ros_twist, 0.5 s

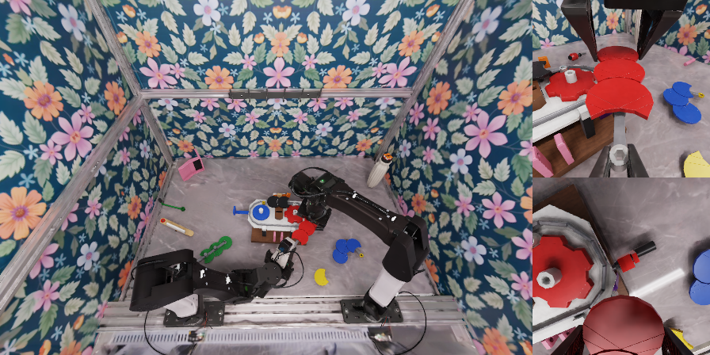R 276 -116 157, 15 -9 -98, -52 -85 0, 59. L 172 -33 131, 74 -63 -25, -64 -77 2, 14. Camera -119 62 883, 64 -1 -77, -1 -100 0

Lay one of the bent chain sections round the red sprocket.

right_twist: {linear: {x: 0.019, y: 0.051, z: 0.001}, angular: {x: -0.01, y: 0.00, z: 0.91}}
right_gripper: {position: 0.052}
left_twist: {linear: {x: -0.001, y: 0.000, z: -0.001}, angular: {x: 0.00, y: 0.00, z: 0.00}}
left_gripper: {position: 0.012}
